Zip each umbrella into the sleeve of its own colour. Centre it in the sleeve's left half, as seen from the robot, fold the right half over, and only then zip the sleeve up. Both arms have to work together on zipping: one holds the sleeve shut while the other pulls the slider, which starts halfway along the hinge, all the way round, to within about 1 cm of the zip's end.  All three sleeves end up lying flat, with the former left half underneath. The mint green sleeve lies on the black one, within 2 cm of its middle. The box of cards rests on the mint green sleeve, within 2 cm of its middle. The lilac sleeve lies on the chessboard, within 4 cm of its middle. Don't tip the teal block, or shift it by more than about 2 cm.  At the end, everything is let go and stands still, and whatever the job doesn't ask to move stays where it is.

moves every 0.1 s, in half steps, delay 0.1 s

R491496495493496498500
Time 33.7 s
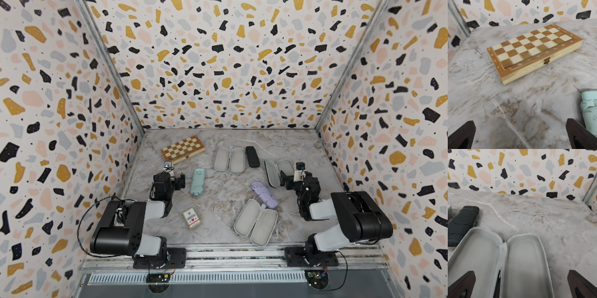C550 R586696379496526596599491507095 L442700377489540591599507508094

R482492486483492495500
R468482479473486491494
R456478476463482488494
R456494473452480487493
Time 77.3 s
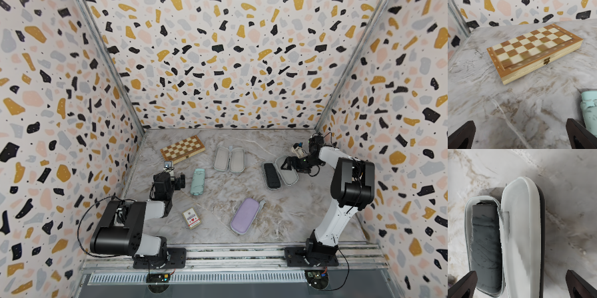C550 R586705386458587526591540513091 L442700377489540591599507508094

R440432491508504478500
R439436490507506474500
R430450486506508472500
R429474487505508473500
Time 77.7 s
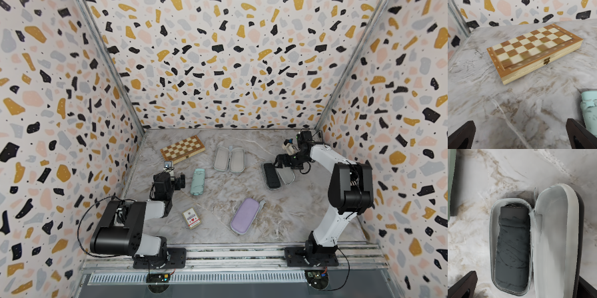C550 R575698385467590528594529517091 L442700377489540591599507508094

R429492484506510475500
R439508487505510481500
R450518491507512487500
R472516497507512492500
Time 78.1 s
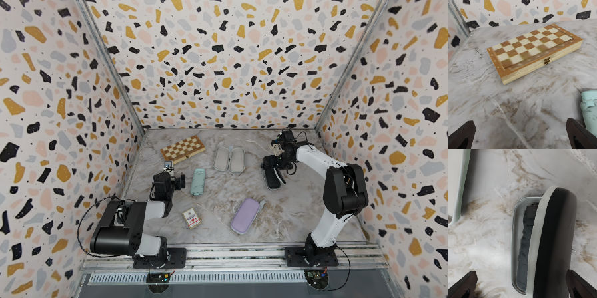C550 R562699383478593529597517519091 L442700377489540591599507508094

R483522498505512493500
R486524501505510496500
R490526500503508498500
R488530497
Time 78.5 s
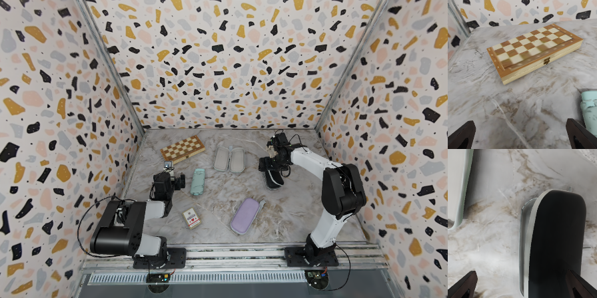C550 R558701383481593531598514517091 L442700377489540591599507508094

R489532496
R491532495
R491530495500504497500
R491528495
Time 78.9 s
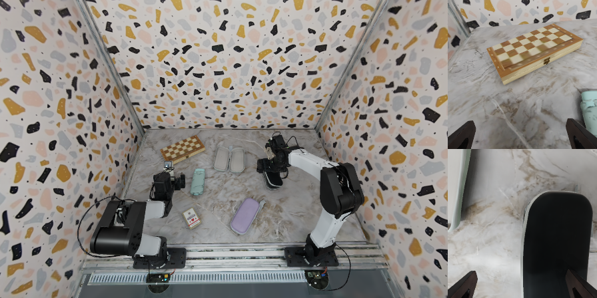C550 R557704383482593532598514516091 L442700377489540591599507508094

R491528495
R491530495
R492528493
R495522494
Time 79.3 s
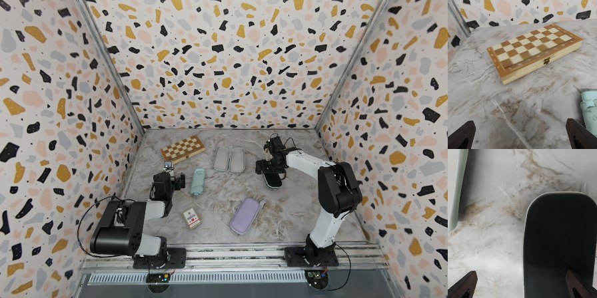C550 R556706383483593532598513516091 L442700377489540591599507508094

R498516494
R499514496
R499514493
R499514493
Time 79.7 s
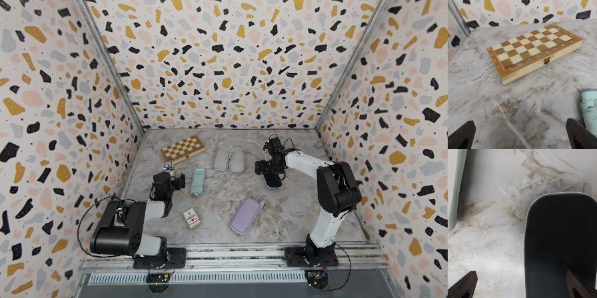C550 R555707383483593532598513516091 L442700377489540591599507508094

R499512493
R501512492
R501512492
R501512492
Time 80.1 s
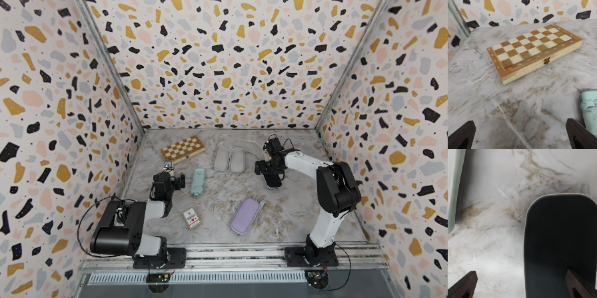C550 R555707383484593533598512515091 L442700377489540591599507508094

R500500490 L513500497494502499500
R500488490 L529500495489504499500
R509466483494500499500 L555498490478508497500
R517444476494502499500 L574494490472508497500
R517444476 L553498489475502497500
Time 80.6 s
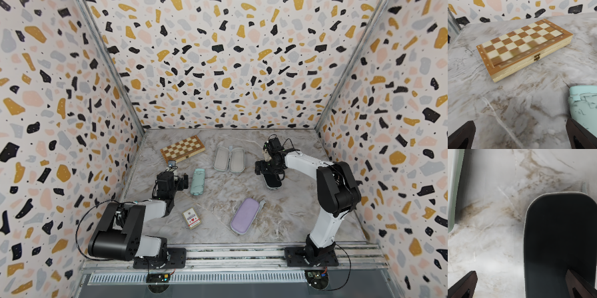C550 R555707382485594532598511514091 L449699377495545589600507503094

R532438470498504497500 L545512480468500498494
R552442462496508495500 L545522473462498500494
R565448454494510492500 L551514475463500498500
R574454445490510490500 L558508477465502497500
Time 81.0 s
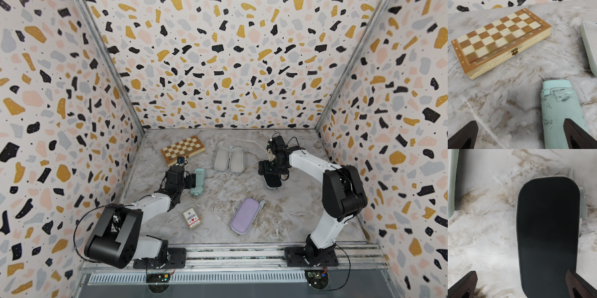C550 R560701378487595529599510511091 L460698376500556583600504497089

R576464435487508487500 L549516475463500498500
R574474432486506488500 L545522473463498501500
R555480444490502490500 L526522475471496502500
R546480451491502492500 L514520479477496503500
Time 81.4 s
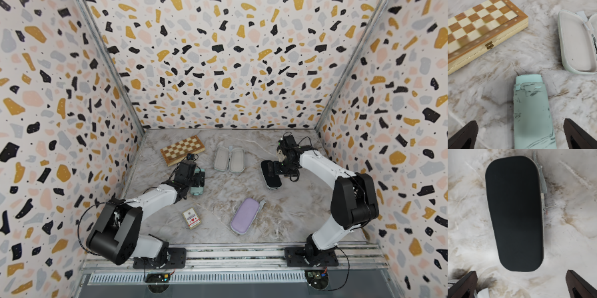C550 R570697371493597525600506505091 L470698374506567574600501492089

R539480456491500492500 L506516482482496504500
R541480458492502493500 L509510488484496502500
R538482460492502493500 L511504491488498501500
R533482464495500494500 L508504494490498503500
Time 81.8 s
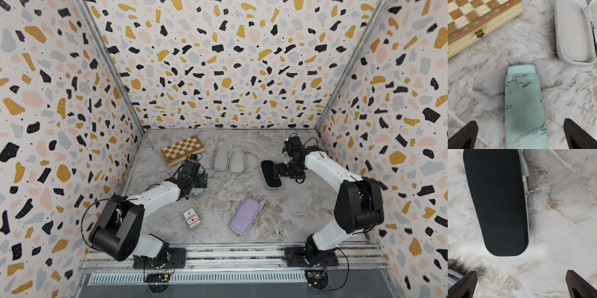C550 R575696367495598521600504503091 L473699372505572569600500492089

R522486473 L505504493491498502500
R520486474 L503504495494498502500
R520486477498500497500 L499504496494498502500
R521484476
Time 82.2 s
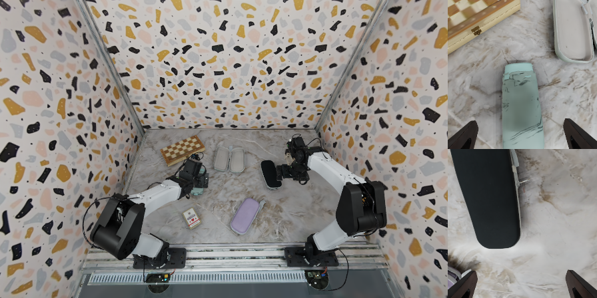C550 R578695364497598519600502502091 L474700372505574567600500492089

R521482476498500497500
R521482476
R517484479
R514488482
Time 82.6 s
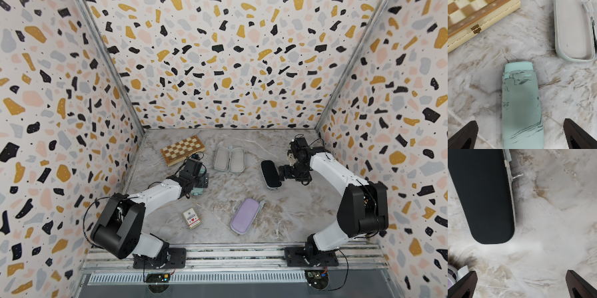C550 R580694363498598518600502501091 L474700371505575566600500492089

R508490484
R508490484
R507488487
R507488487
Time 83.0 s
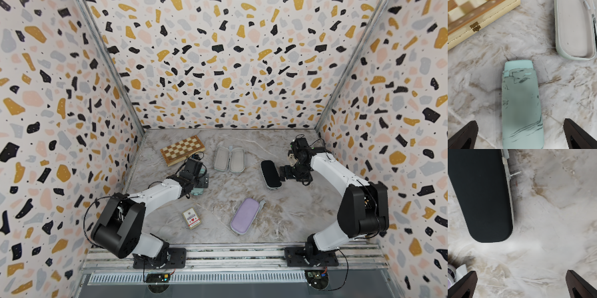C550 R581694362498598517600501502091 L474700371505576565600500492089

R507488489
R504494492
R502500496
hold
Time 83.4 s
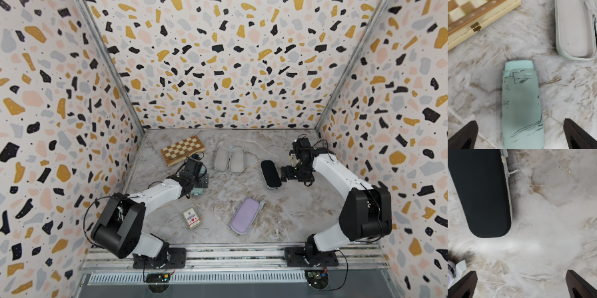C550 R582692361499598518600501502091 L474700371504576565600501493089

hold
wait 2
L501512504502498499500
L502524509502496499500
L503544513502494499500
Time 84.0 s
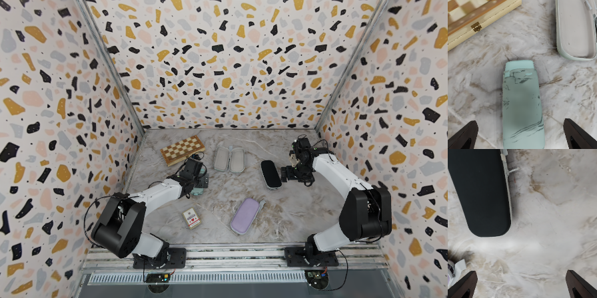C550 R582692361499598518600501502091 L474701371504576565600501493089

L501554514502494499500
L499548508502494499500
L498542507
L497534510
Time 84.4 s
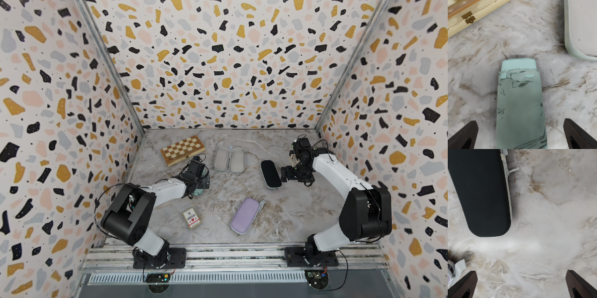C550 R582692361499598518600501502091 L474708374502576565600501495089

L497534510
L497532505
L496522501
L494520499
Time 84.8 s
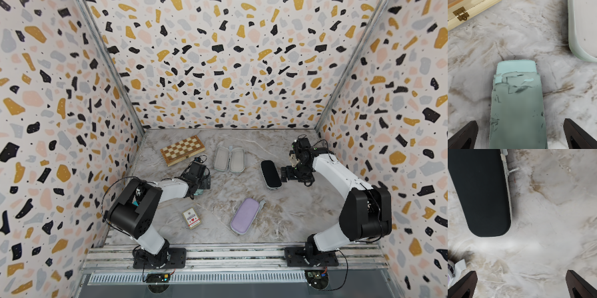C550 R582692361499598518600501502091 L475712376502576566600501496089

L492524499
L490530497
L492532496
L492526496
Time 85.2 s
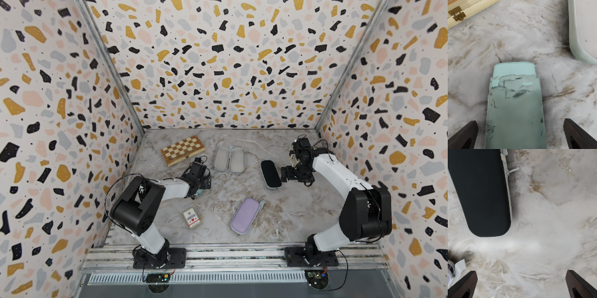C550 R582692361499598518600501502091 L476714377503575566600500496089

L492518496
L491514495
L489512493
L488514491
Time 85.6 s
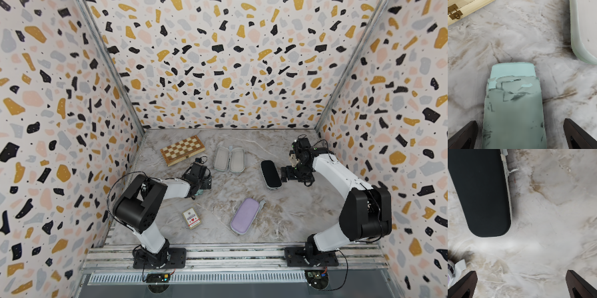C550 R582692361499598518600501502091 L476715377503575567600500496089

L487514490
L490512490
L496508495
L500502500
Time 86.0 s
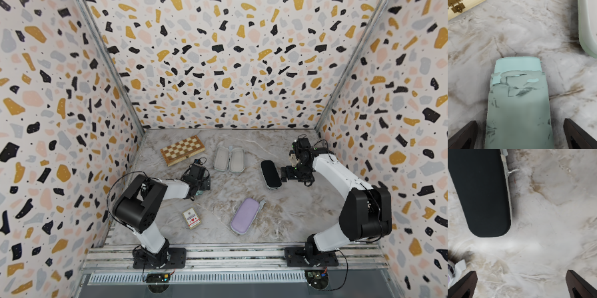C550 R582692361499598518600501502091 L474716376502575566600500497089

hold
hold
hold
hold
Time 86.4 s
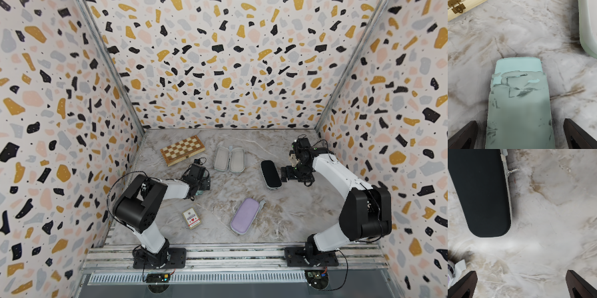C550 R582692361499598518600501502091 L474716376502575566600500497089

L502502499500500500460
L500502497500500500460
L500500497500500500460
L502500499500500500460
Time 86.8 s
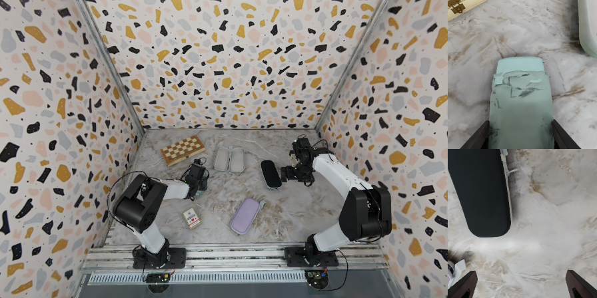C550 R582693361499598518600501502091 L474716376502575566600500496058

L502500499500500500460
L502500499498500501460
L502488499
L500476497
L500448500
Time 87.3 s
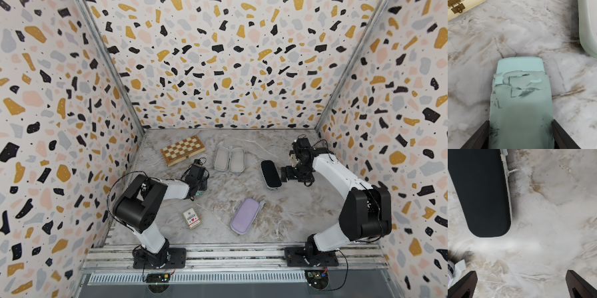C550 R582693361499598518600501502091 L474716376502575566600501496058

L501420502
L521394530505502503490
L543376561509506505490
L557392580512508509490
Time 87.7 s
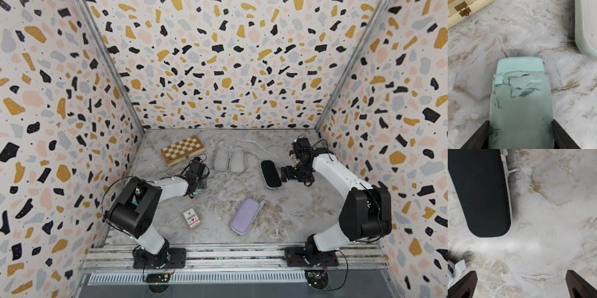C550 R582693361499598518600501502091 L475709376501578563600503496058

L556420578511508514490
L548456567505506519490
L544474562502506522490
L547466570505504519490
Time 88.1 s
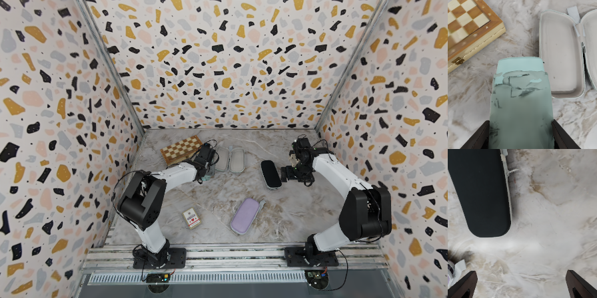C550 R582693361499598518600501502091 L485700388501576565599507490058

L551456574511504517490
L555456576512504516490
L552462573512504516490
L549468569510502515490
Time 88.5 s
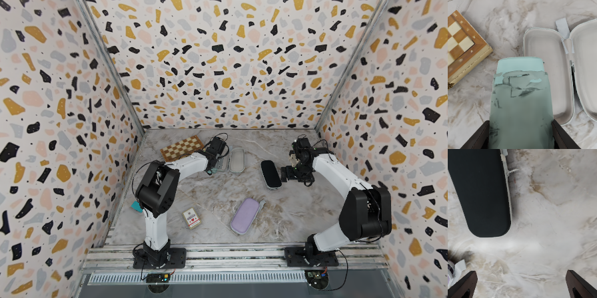C550 R582693361499598518600501502091 L493699397499576565598513486058

L532470551508500514490
L525470541509500511490
L520470535509500511490
L522470538510498510490
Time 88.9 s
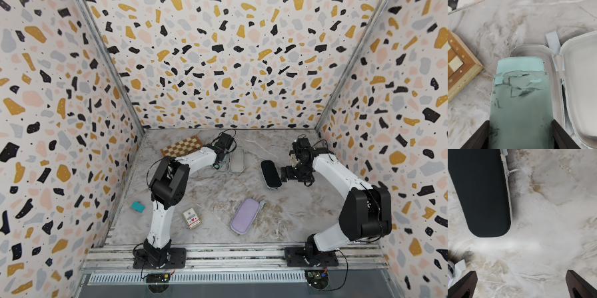C550 R582693361499598518600501502091 L500700405496576565597519483058

L524470537511498507490
L519470531511498507490
L514470524509498505490
L511468524511498504490
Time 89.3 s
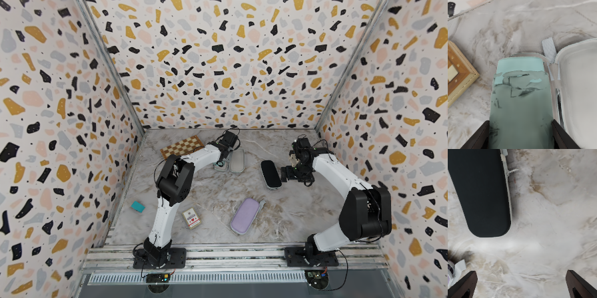C550 R582693361499598518600501502091 L503700409495576565596522483058

L513468526511498504490
L514468527511498504490
L515468529511498504490
L513468523511498504490
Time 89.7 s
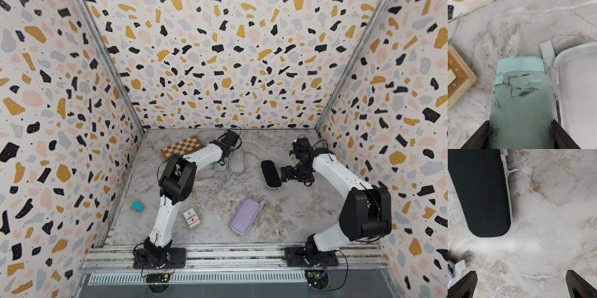C550 R582693361499598518600501502091 L505701410494576565596523482058

L506466518510498503490
L504466515511498501490
L504464515511496501490
L505464516511496501490
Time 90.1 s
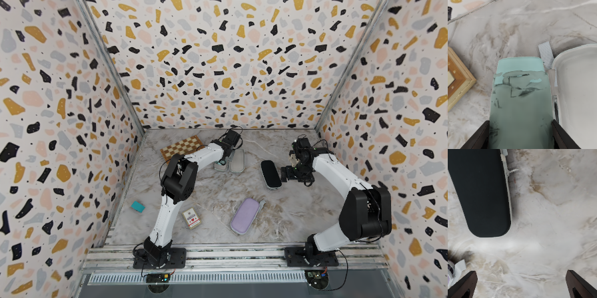C550 R582693361499598518600501502091 L506701411493576564595524482058

L504464518511496501490
L504468515510498500490
L502482509507498499490
L500492503
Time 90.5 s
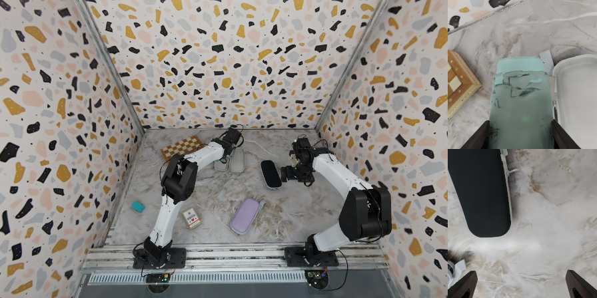C550 R582693361499598518600501502091 L506698413492574567595525483058

L500492503
L502494503
L502494503
L502494503
L503496500
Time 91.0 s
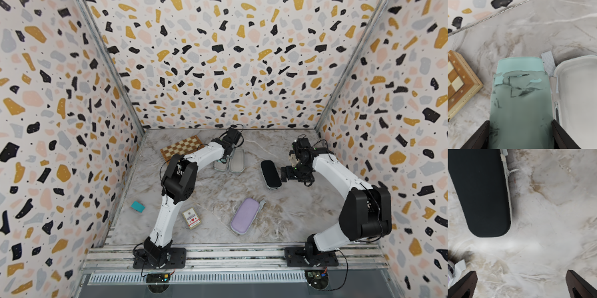C550 R582693361499598518600501502091 L506698413491574567595526484058

L501496502
hold
hold
hold
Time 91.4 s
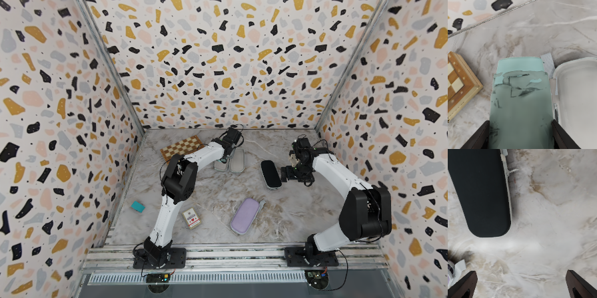C550 R582693361499598518600501502091 L506697414492573568595525484058

L502508499
L502518499
L503540500
L502558499
L500556497
L499560498
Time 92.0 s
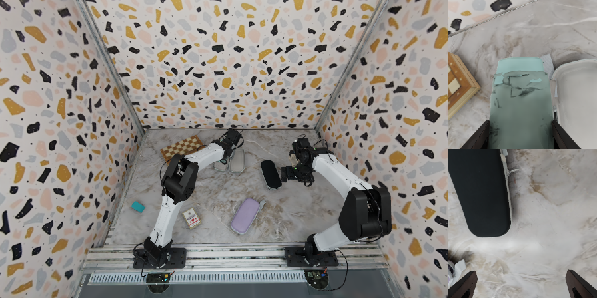C550 R582693361499598518600501502091 L506699414493572569596525485058

L500562500
L499558498
L496558498495502504490
L493554498495502504490
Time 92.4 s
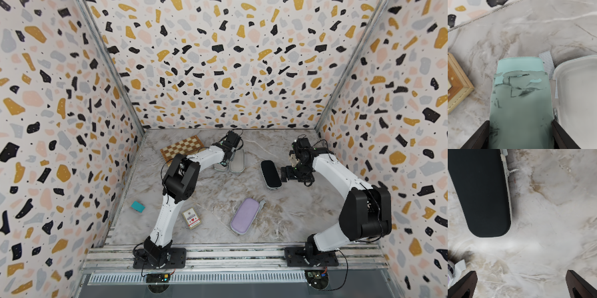C550 R582693361499598518600501502091 L507704414493572570596524485058

L493552498
L492550499
L490552497494500502490
L489552496494500502490
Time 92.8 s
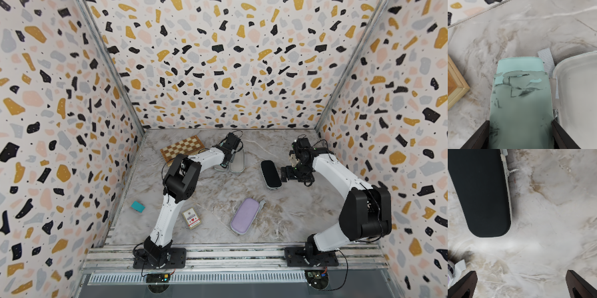C550 R582693361499598518600501502091 L507707414493571570596525484058

L491552495494500502490
L492548496492500503490
L492542496492502503490
L492538496492502503490
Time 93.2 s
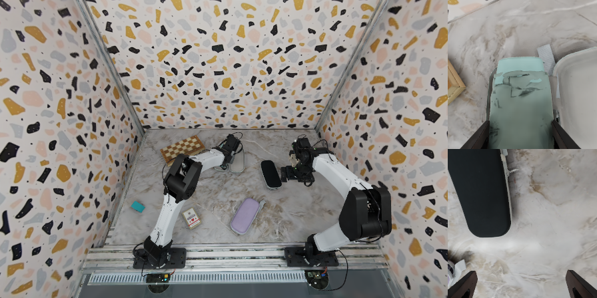C550 R582693361499598518600501502091 L507709414493571570596525484058

L492532496494500502490
L492532496494500502490
L492534496494500502490
L491532495494500502490
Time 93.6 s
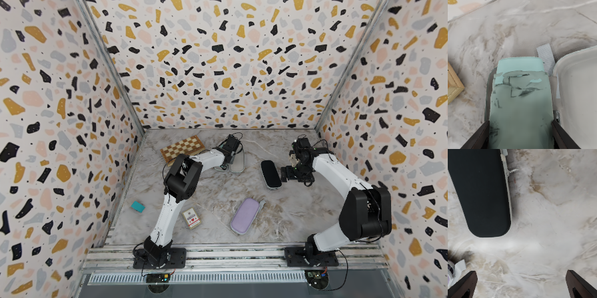C550 R582693361499598518600501502091 L507710414493571570596525484058

L492526496494500502490
L496512498
hold
L503494500
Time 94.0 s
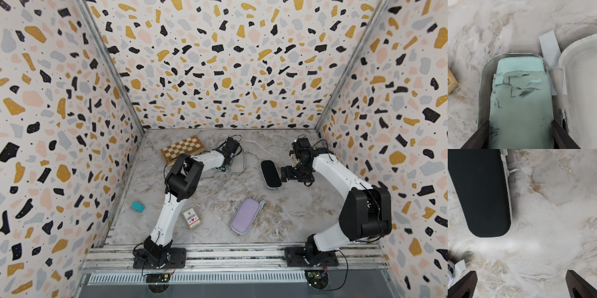C550 R582693361499598518600501502091 L505714414492573568595526484058

L503494500
L503494500
L503494500
L501494502
L501494502
L501494502
L501494502
L501494502
L501494502
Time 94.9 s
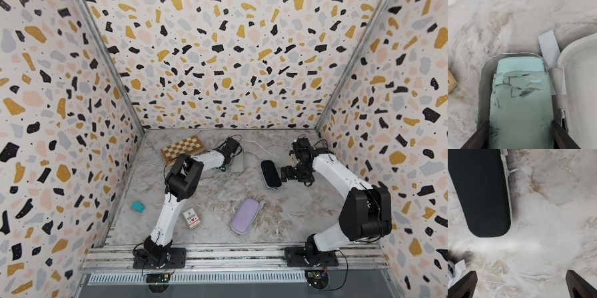C550 R582693361499598518600501502091 L505714414492573568595526483058

L501496502
hold
hold
L500496500502500499514
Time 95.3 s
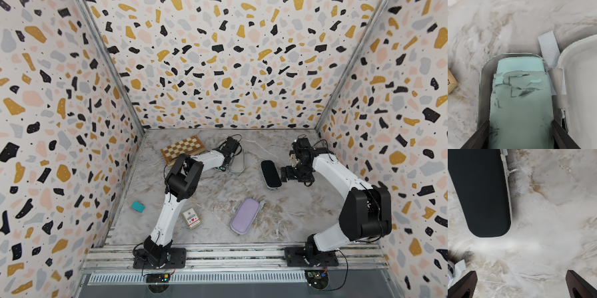C550 R582693361499598518600501502091 L506714414492573568595526483058

L502496499502500499512
L500496497502500499511
L502498493
L501488492
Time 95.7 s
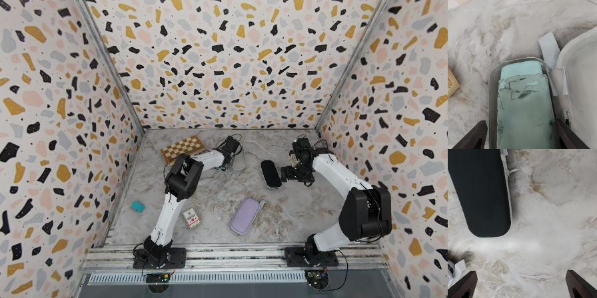C550 R582693361499598518600501502091 L506713414492572569595526484069

L502476493
L507450492
L512426493
L523404487498500504506
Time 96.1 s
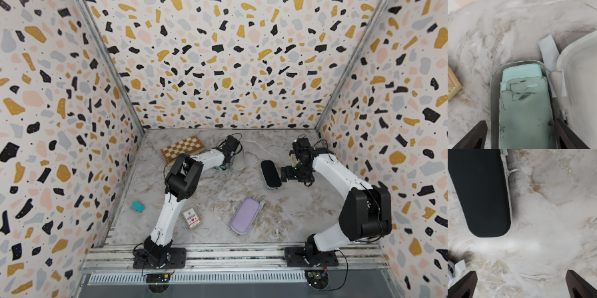C550 R582693361499598518600501502091 L506712415492572569595526484069

L534396476499500508506
L559404461497500515514
L572424449494498522511
L562470449491496525512
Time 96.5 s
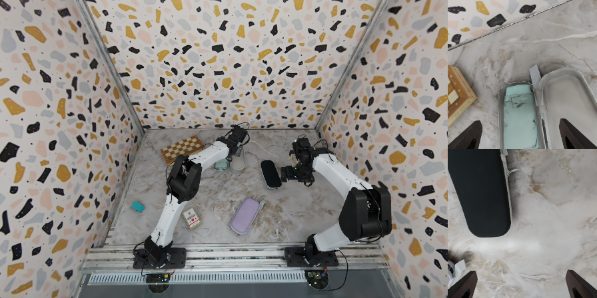C550 R582693361499598518600501502091 L516690416495568573595525483083

L536534452484494528506
L504584456476492531500
L491586469479490529500
L490562477484490522500
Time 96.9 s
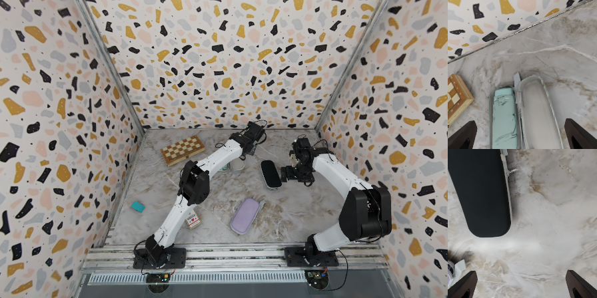C550 R582693361499598518600501502091 L528684411493567574594530482091

L494540482491492517500
L500534480493494513500
L503540478493496513500
L504548479491496515500
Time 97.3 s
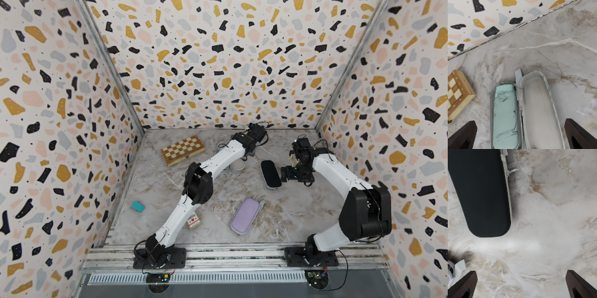C550 R582693361499598518600501502091 L528685411489568573593533484091

L506550482491496515500
L502548483491496515500
L495548484491496515500
L489544483491496515500
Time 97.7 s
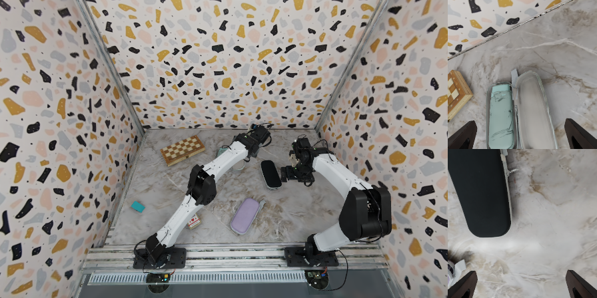C550 R582693361499598518600501502091 L531686410488568573593534484091

L490542487491496512500
L491540489493496511500
L491540489493496511500
L491538489493496511500
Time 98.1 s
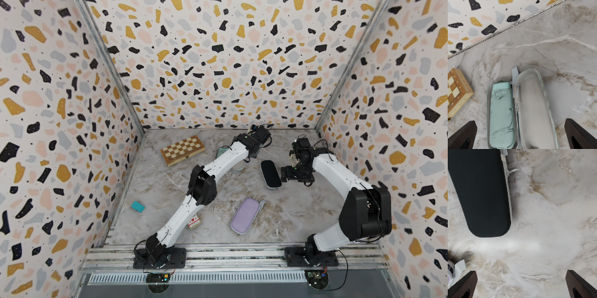C550 R582693361499598518600501502091 L530686410487568572592535484091

L493530491495498509500
L495520494497498505500
L496504498
L498498501
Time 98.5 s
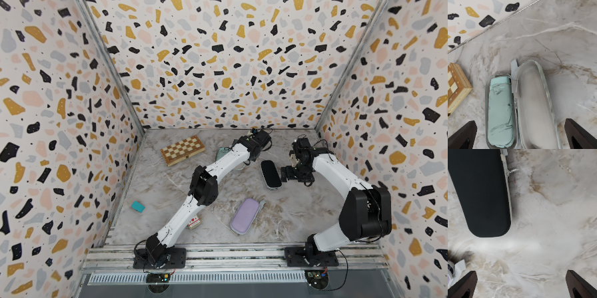C550 R582693361499598518600501502091 L529691408483570570591539484091

hold
hold
hold
L502496503
